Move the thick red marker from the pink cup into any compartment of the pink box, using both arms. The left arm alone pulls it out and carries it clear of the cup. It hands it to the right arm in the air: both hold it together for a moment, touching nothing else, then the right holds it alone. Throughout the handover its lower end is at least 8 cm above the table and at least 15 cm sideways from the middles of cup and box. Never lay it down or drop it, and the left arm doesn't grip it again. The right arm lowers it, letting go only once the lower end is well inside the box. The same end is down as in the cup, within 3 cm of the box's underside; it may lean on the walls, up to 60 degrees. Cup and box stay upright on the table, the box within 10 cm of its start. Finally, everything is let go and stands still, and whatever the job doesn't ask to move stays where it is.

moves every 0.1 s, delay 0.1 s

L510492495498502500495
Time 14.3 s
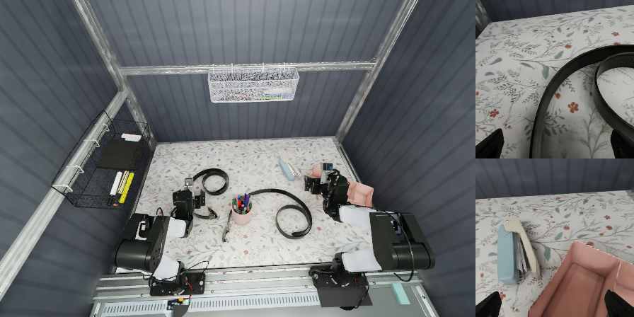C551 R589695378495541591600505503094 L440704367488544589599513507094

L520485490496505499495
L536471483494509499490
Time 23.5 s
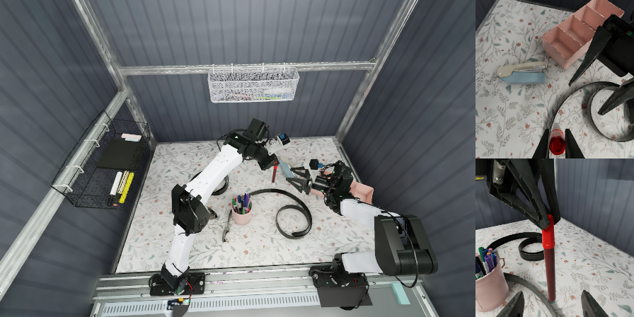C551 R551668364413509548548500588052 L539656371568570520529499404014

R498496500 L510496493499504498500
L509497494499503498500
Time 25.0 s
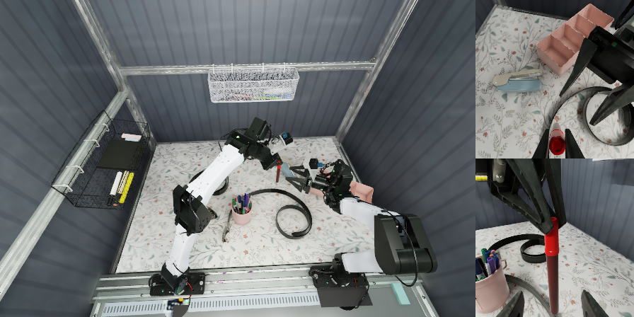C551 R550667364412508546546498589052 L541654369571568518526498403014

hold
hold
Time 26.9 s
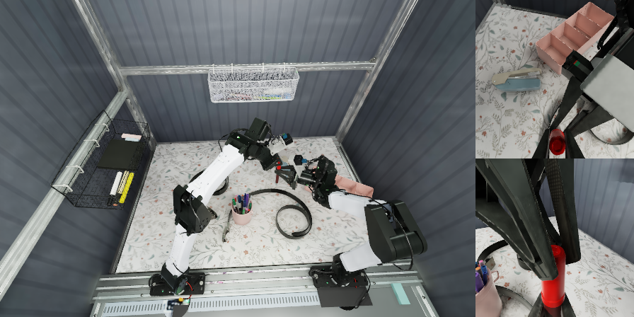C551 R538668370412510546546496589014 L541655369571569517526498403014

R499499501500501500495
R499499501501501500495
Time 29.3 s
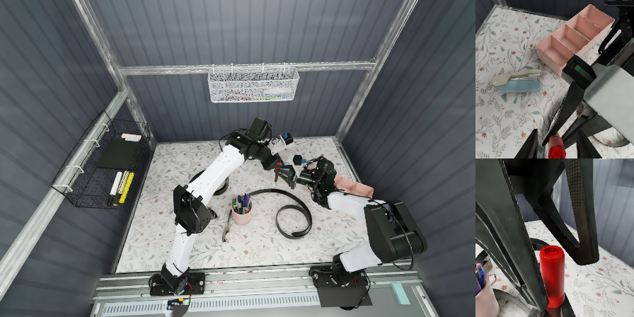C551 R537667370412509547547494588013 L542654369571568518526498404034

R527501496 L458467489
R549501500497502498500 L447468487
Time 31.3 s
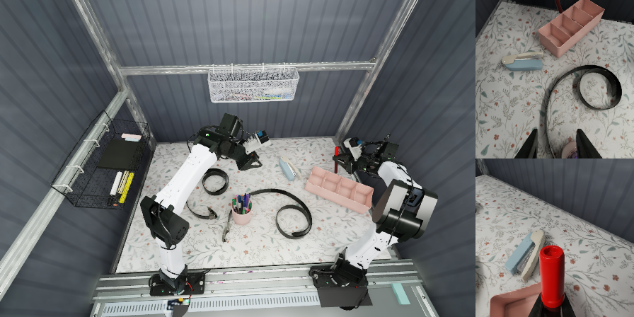C551 R608673391438539568574500567013 L519645363571568517525498403034

R502503502
R501502501
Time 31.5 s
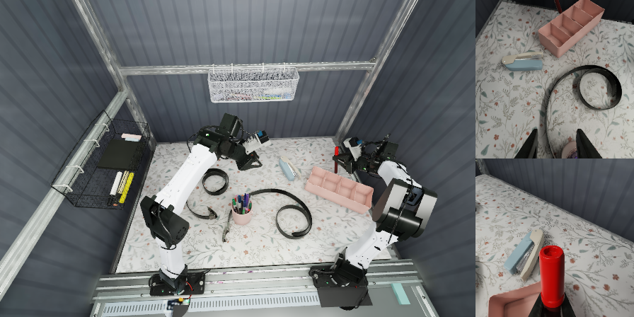C551 R608674391438540568574501567013 L519645363571568517525498403034

hold
hold
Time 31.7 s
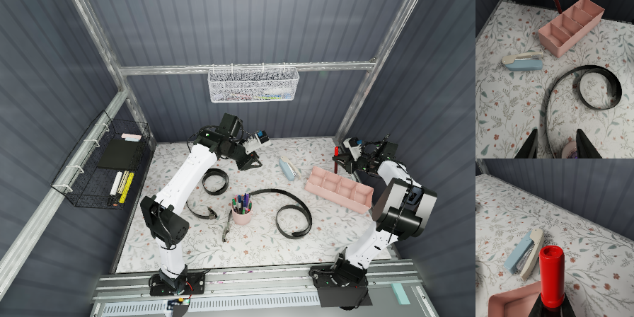C551 R608674391438540567574501567013 L519645363571568518525498403034

hold
R502509500
R503519499
R504534498
R503546496500501501500
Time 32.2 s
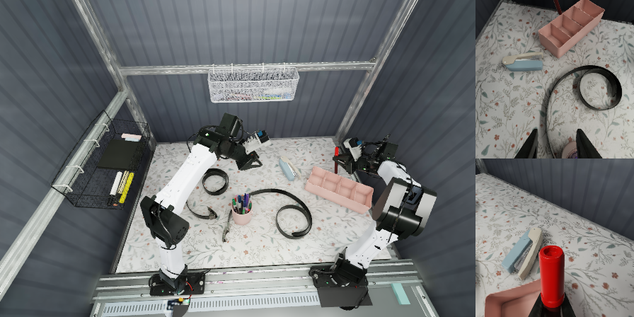C551 R609676391438540568574501567013 L519645363571568518525499403034

R501548497 L500502501
R500543499 L500502501
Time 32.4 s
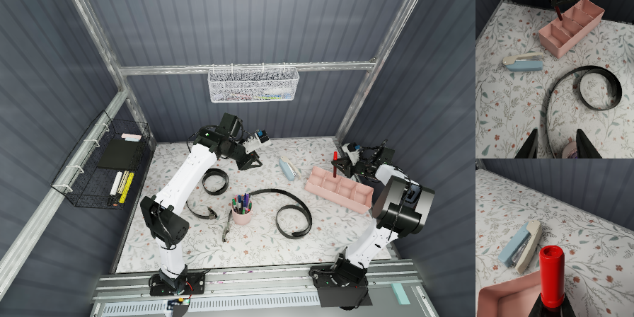C551 R610684390439541567575503566013 L519644363571568518525499403034

R500530501503500499500 L500502501
R499522501503500499500 L500502501
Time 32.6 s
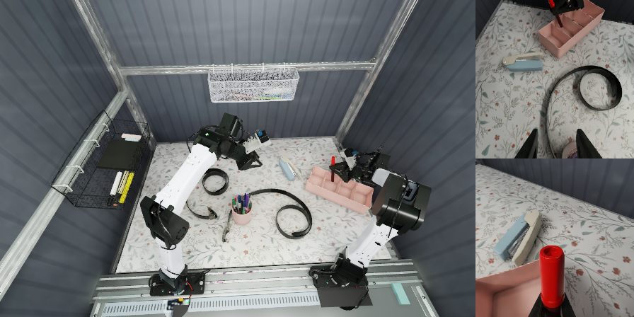C551 R610691390438541567575503566013 L519645363571568518525499403034

R499517500
R498517499
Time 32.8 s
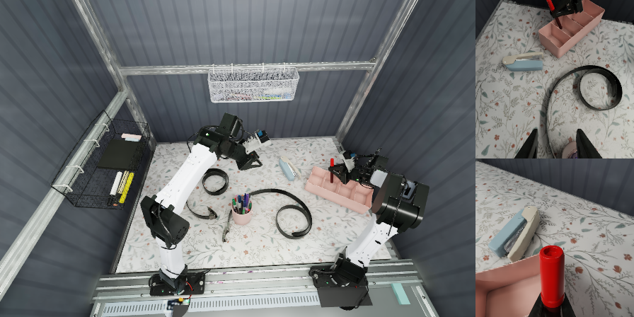C551 R610694391439541568575502566013 L519645363571568518526498403034

R498514498
R497510497
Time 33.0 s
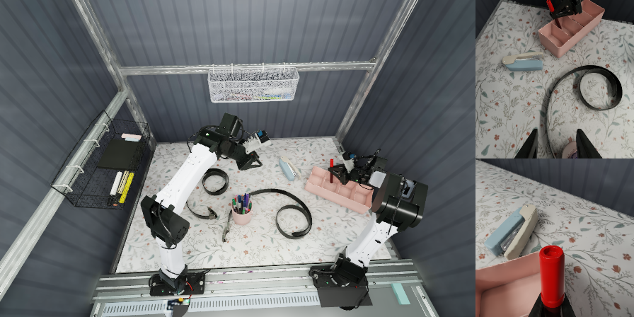C551 R611696391439540568575501566013 L519645363571568518526498403034

R497506497
R497505496
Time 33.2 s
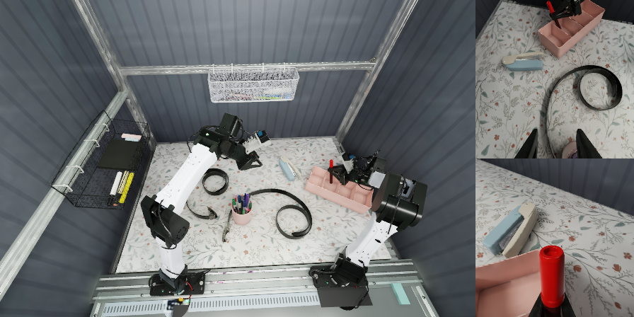C551 R611697391439540568575500566013 L519645363571568518526498403034

R497505496
R497505496
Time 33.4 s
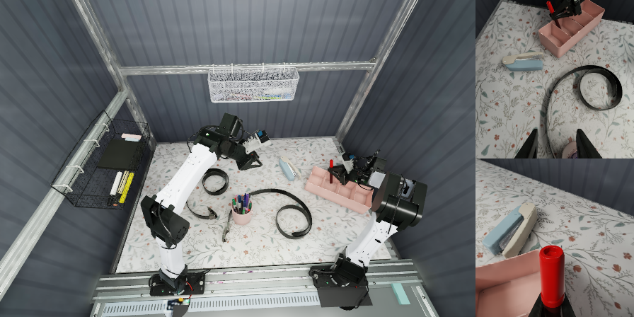C551 R611697391439540569575500566013 L519645363571568518526498403034

R497504497
R498502498
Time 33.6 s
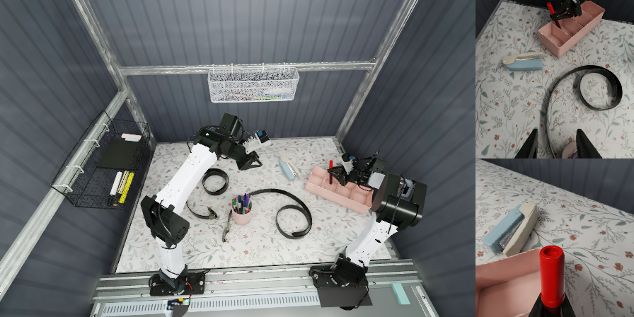C551 R610698391439540568575500566013 L519645363571568518526498403034

hold
hold
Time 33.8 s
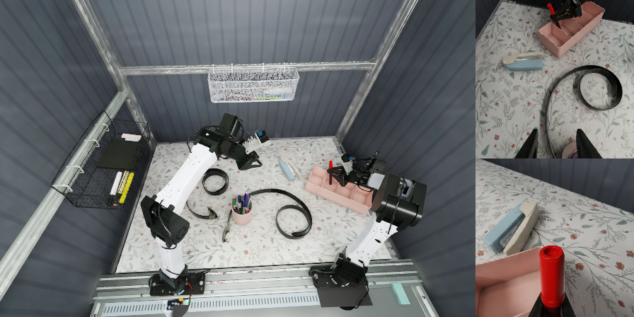C551 R610698390439540568575500566013 L519645363571568518526498403034

hold
hold
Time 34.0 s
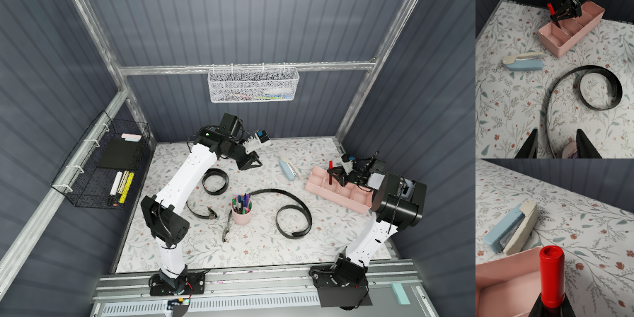C551 R610698390439540568575501566013 L519645363571568518526498403034

R499499500500499500520
R499499500500499500520
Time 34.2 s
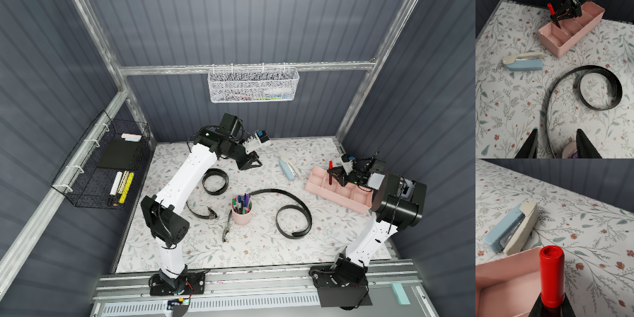C551 R610698390439540568575501566016 L519645363571568518526498403034

R499499500500499500514
hold
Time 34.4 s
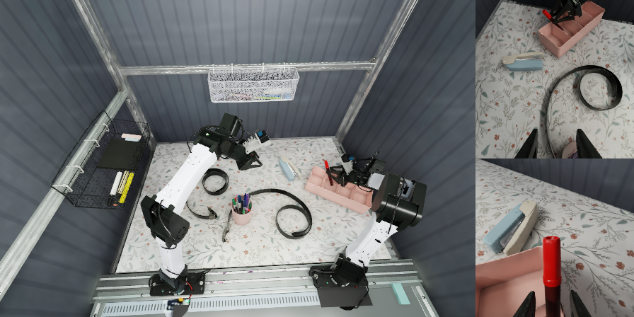C551 R610698390439540568575501566032 L519645363571568518526498403034

hold
hold
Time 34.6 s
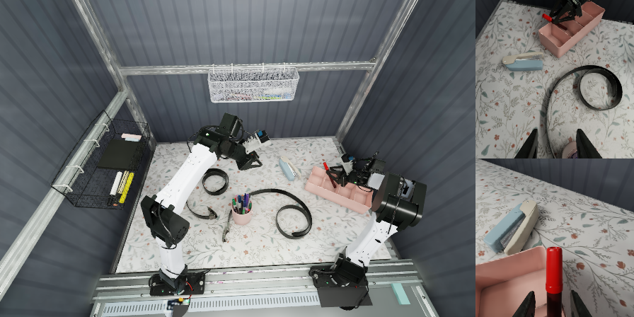C551 R610698390439540568575502566033 L519645363571568518526498403034

R504494496
R508488492
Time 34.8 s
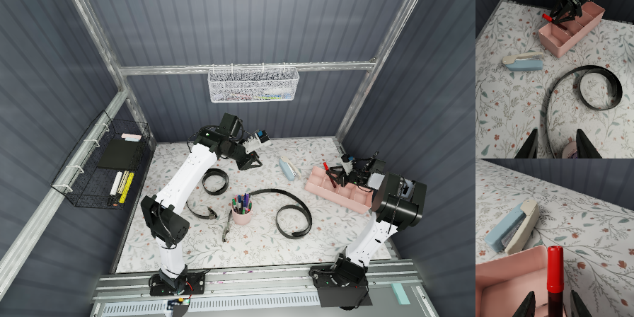C551 R610699390439541568575502566033 L519645363571568518526498403034

R514477487
R517467483
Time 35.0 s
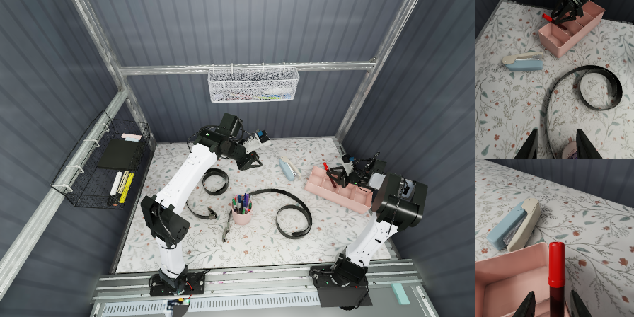C551 R611699389439541567575503566033 L519645363571568518526498403034

R515455483503499499500
R511449483504499499500
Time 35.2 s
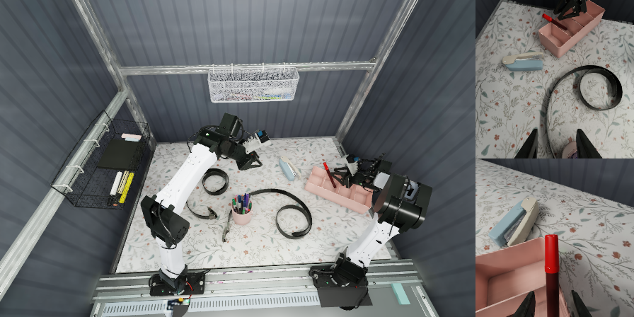C551 R615695387439542568576504565033 L519645363571568518526498403034

R506454486503498500500
R502463486
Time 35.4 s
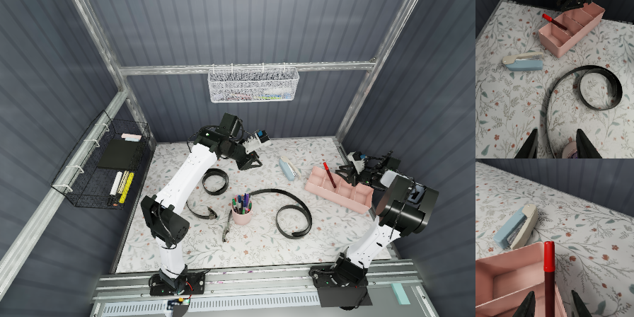C551 R617688385440541569576501565033 L519645363571568518526498403034

R499476490
R497485492
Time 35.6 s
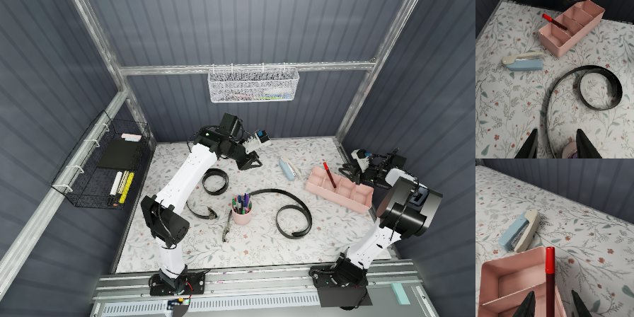C551 R618684384439540568575501566033 L519645363571568518526498403034

R497488495
R499487497
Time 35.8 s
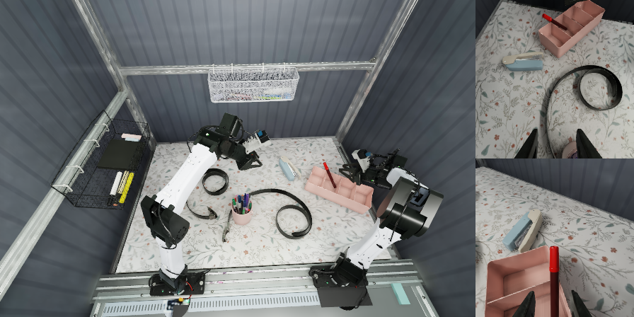C551 R618684383438541567575503566033 L519645363571568518526498403034

R500487498503500499500
R500486499503500498500
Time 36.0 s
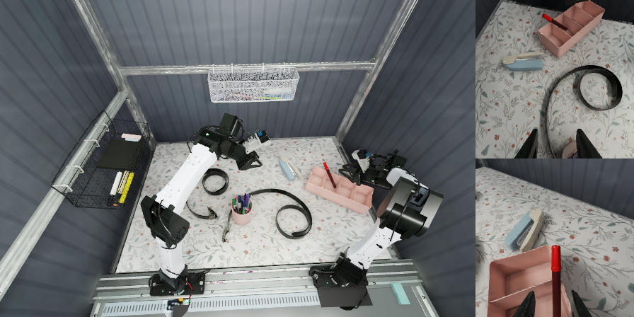C551 R618684382438541567575504566033 L519645363571568518526498403034

R501487500503500498500
R501491500
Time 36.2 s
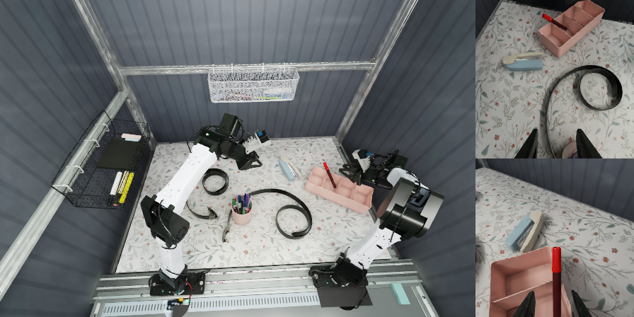C551 R618682382438540568575503566033 L519645363571568518526498403034

R501496500
hold
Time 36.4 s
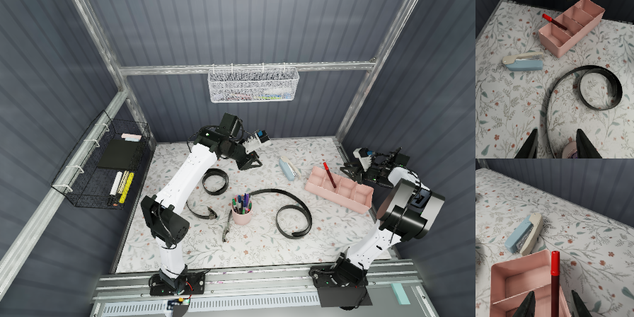C551 R618680382439540568575501567033 L519645363571568518526498403034

hold
hold
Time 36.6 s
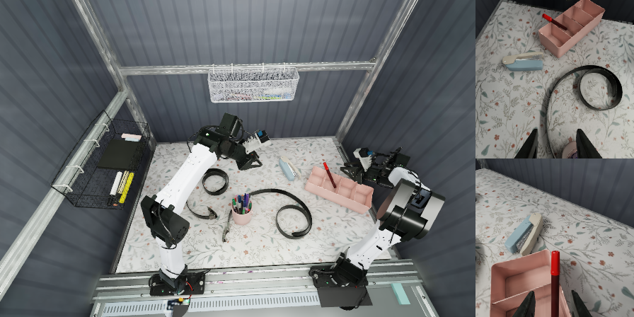C551 R618680382439540568575501567033 L519645363571568518526498403034

hold
hold
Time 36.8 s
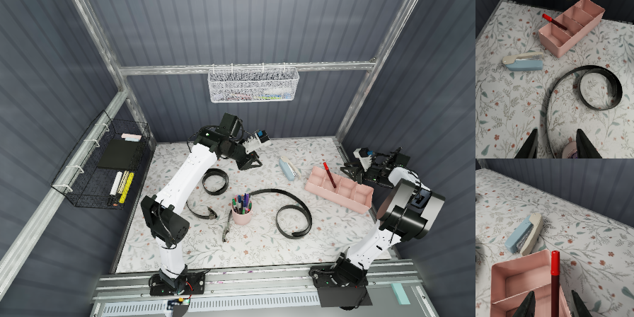C551 R618680382439540568575501567033 L519645363571568518526498403034

hold
hold
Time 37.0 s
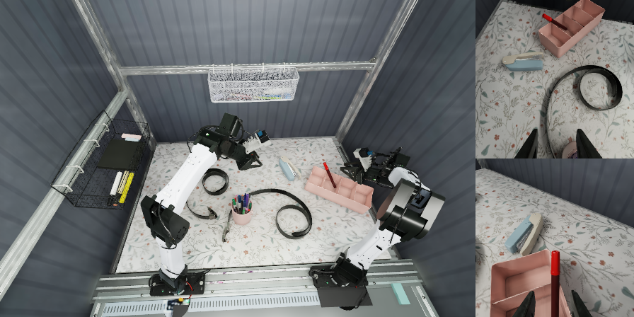C551 R618680382439540568575501567033 L519645363571568518526498403034

hold
hold
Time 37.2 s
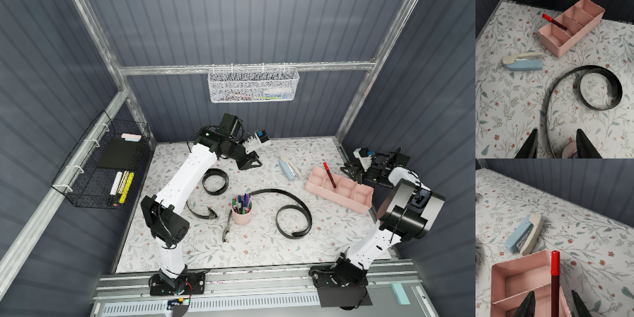C551 R618680382439540568575501567033 L519645363571568518526498403034

hold
hold
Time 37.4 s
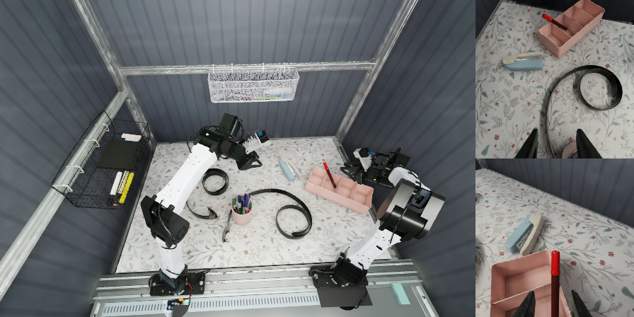C551 R618680382439540568575501567033 L519645363571568518526498403034

hold
hold
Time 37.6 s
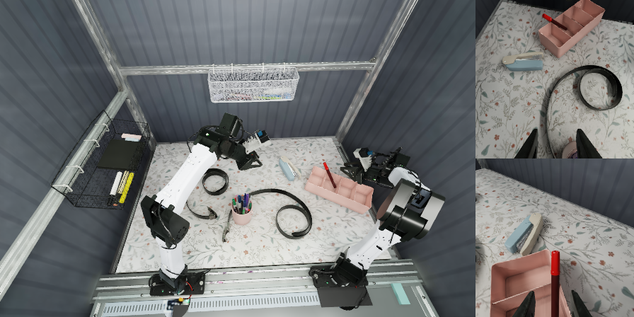C551 R618680382439540568575501567033 L519645363571568518526498403034

done
